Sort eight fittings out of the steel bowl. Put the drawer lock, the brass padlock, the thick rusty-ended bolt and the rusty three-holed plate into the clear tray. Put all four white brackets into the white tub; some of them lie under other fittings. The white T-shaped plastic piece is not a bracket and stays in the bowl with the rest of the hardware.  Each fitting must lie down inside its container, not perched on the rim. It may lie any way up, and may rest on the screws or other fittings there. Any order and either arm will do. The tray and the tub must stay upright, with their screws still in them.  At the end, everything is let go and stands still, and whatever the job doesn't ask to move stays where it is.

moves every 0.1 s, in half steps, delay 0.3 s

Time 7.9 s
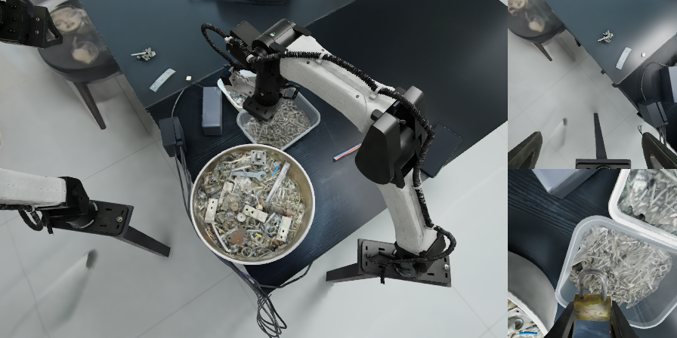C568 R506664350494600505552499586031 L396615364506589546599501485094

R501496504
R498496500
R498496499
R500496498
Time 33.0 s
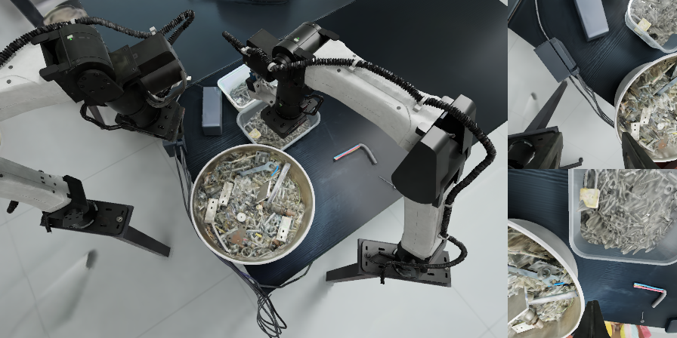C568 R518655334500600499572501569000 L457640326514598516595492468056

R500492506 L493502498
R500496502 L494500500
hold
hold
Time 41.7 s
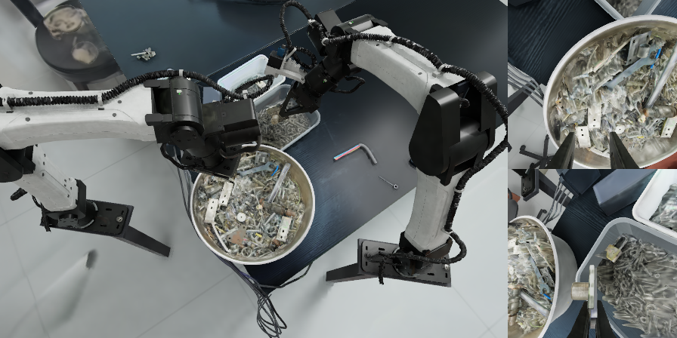C568 R516660349437574477525548584006 L485654310513599506595489470032

R495472487482502511495 L506510484492498502500
R495474487484500512495 L506510484492498502500
R495474487486500512495 L503510487492498502500
R495474489486500512495 L502506491494498501500
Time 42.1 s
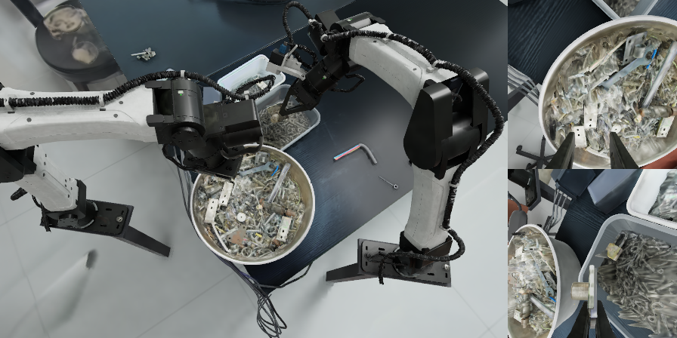C568 R517660350436572474531555578006 L486654310514599506595488471032

R498478490488500509495 L501502496
R498484490492500508495
R498492492495500505495
R499498494
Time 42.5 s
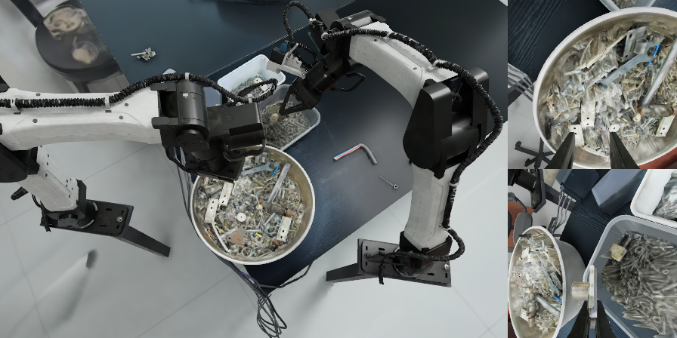C568 R516658350434570471529559575006 L486655308513599503595488473032

R501500496
R501502498
R501502498
R501504498
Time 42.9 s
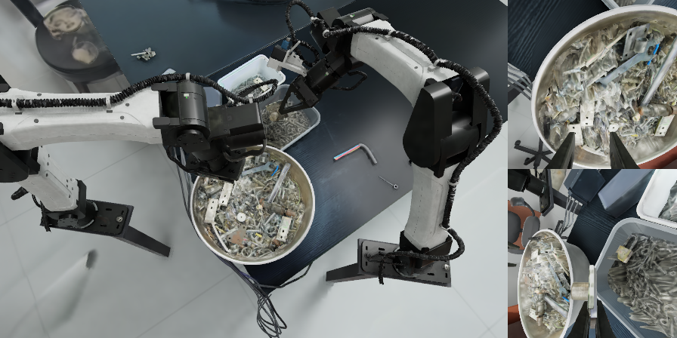C568 R516656349432567470528562574006 L487655308513599502595488473032

R501504498
hold
hold
hold
R500496502
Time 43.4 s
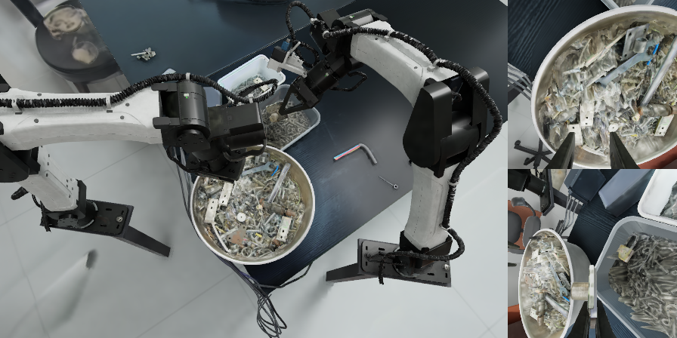C568 R516657348432567469528562573006 L487655308513599502595488473032

R500496502
R499496502
R499496502
R499496502
R500496502
R500496502
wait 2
R500510500500498498495
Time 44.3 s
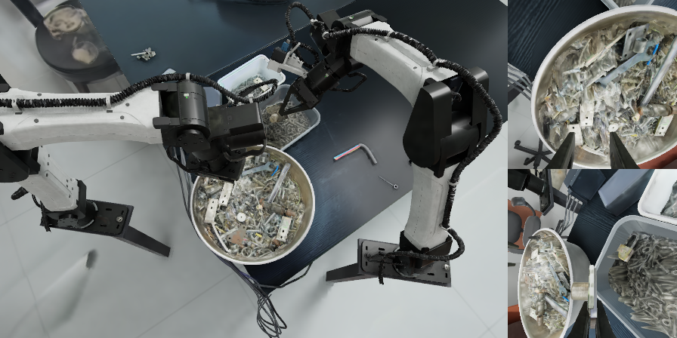C568 R516657348432567469528562573006 L487655308513599502595488473032

R498522499497498497495
R495556495492494492495 L498510499499500502500
R492590494486492487495 L498518499500500506500
R491620490483490482495 L498542499497500513500
R489638488481490480495 L497562497497500519500
R491620488485492481495 L497568497495500522500
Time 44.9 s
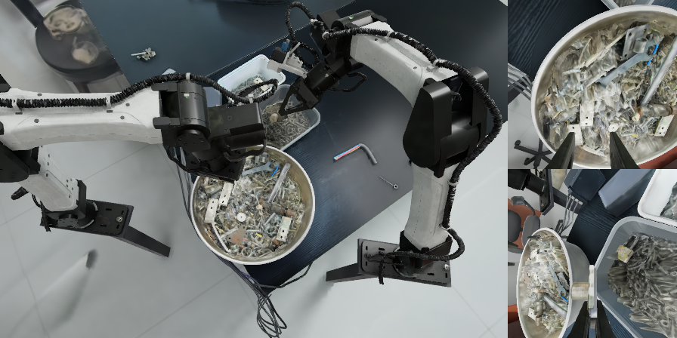C568 R516658349432567469527562574006 L487655308513599502596488473032

R496596491488492484495 L495566497497500521500
R498572492491494488495 L495550497498500515500
R499562494491496490495 L497536497499500511500
R499548494494496491495 L497526497498500507500
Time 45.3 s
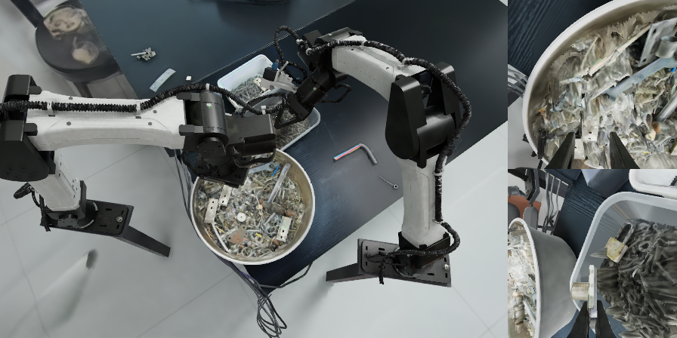C568 R514673347438568461529565570006 L487664308503600501596497473032

R499540494494496491495 L497524497
R499536494494496491495 L497518497
R500534494494498491495 L499512496
R501532496494498493495 L497512497
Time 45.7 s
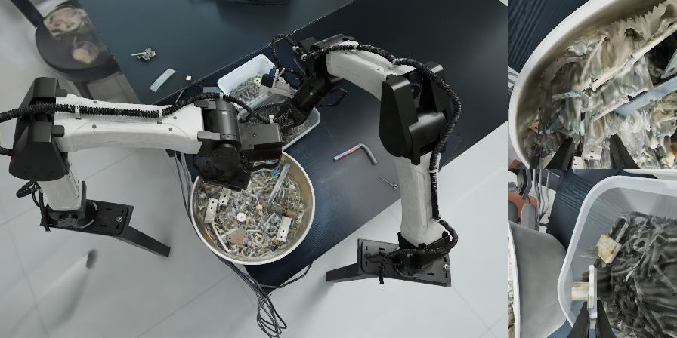C568 R514678347440569460529566569006 L486669308497600500596503473032

R501532496494498493495 L497512497
R499528496496498493514 L497512497
R500516498499498494514 L497512497
R498502500500500498511 L495512497
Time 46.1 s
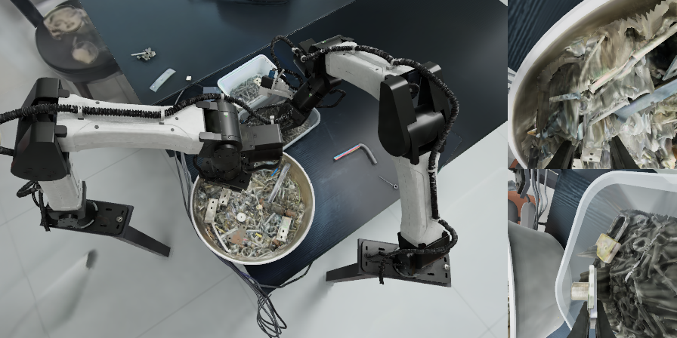C568 R514679347440569459529566569006 L486669308497600499596503473032

R500496502 L495512497
L495512497
L496512499
R509492504 L496512499
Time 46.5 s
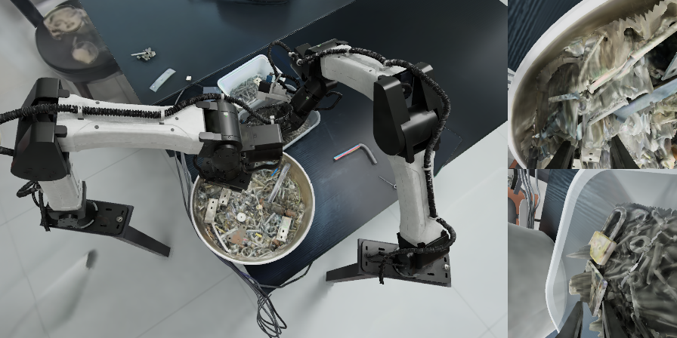C568 R513682346442570457530566569019 L487669308497600499596503473032

R515484509 L496510499
R532468519 L496510499500500502468
R545456524 L496510499500500502468
R553446524506500484500 L496500499500500502481
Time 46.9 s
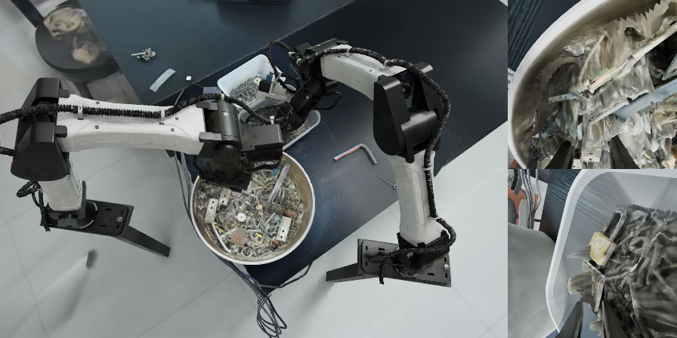C568 R513681347442570458530566569019 L486670308497600499596503473032

R556442517513500470500 L496490499500500502481
R542444502525500451500 L498470499500500500481
R530436495538500439500 L498450499
R521422493548502430500 L494416508501500498490
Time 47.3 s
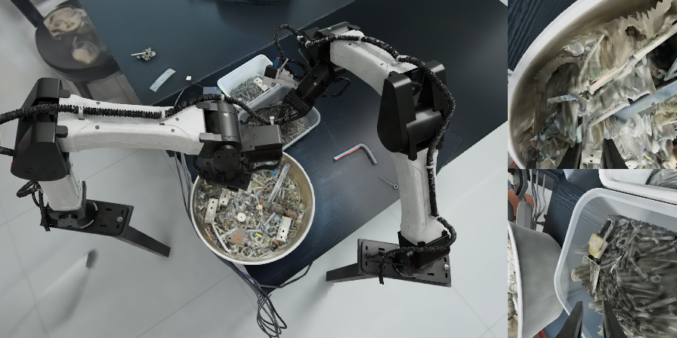C568 R518675353443573461532563571019 L486670308497600499596503473020

R518410498556504428500 L492388516
R553416481555508431500 L471386559501502498490
R591426461550510436500 L450394597501502498490
R635440431537510450500 L435426642504502499490
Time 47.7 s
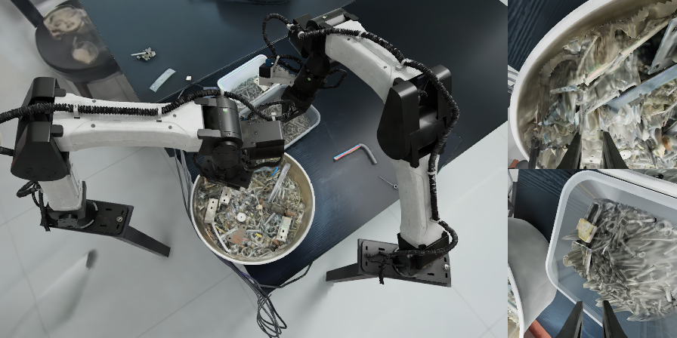C568 R519669352467591474542539582019 L488665308498600499596501473020

R649448419529508466500 L433440659505506497490
R630462401522502482506 L461458658510512489490
R603472394519498495506 L487470656515516486490
R533484385517490504506 L516492655520516483490
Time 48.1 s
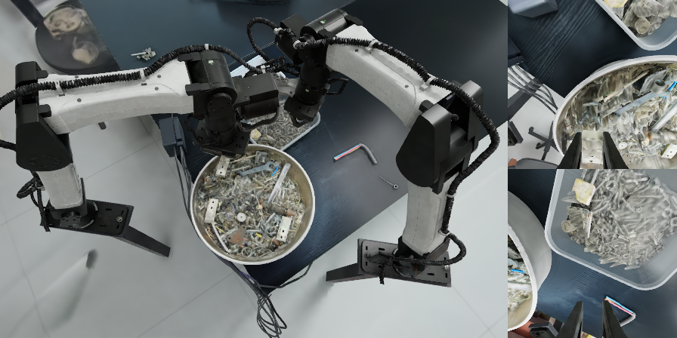C568 R533659339497600492547509588019 L483656327500600499597500478020

R474492381519486510500 L536514658522516482490
R414500388518484514500 L549524661526514479490
R391508395515490517500 L558520665531512476490
R389508419515498519500 L562512656532510473490
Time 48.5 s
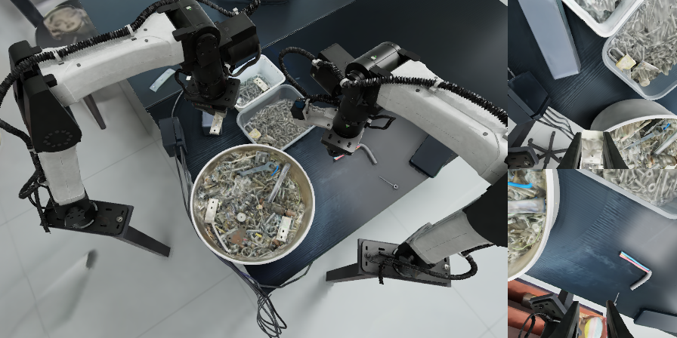C568 R543655318499600497541503591027 L482656350506600503597495476020

R392508432513504519500 L561506645533510475490
R407508451511508518506 L554498625530508478490
R417510465510510514506 L546494608526506479490
R436506485509512512505 L533486582521504484490
